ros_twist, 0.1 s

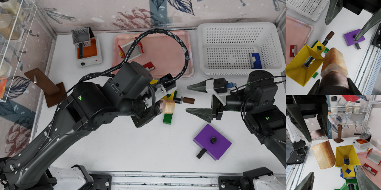R 236 -84 303, 14 98 -13, 99 -14 1, 70. L 205 25 329, 27 -49 -83, -89 -46 -2, 41. Camera -11 7 905, 40 8 -91, 2 -100 -8

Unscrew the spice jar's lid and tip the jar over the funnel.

right_twist: {linear: {x: -0.040, y: -0.010, z: -0.012}, angular: {x: -0.02, y: -0.72, z: 0.02}}
right_gripper: {position: 0.070}
left_twist: {linear: {x: 0.003, y: -0.005, z: 0.007}, angular: {x: -0.03, y: -0.02, z: 0.00}}
left_gripper: {position: 0.000}
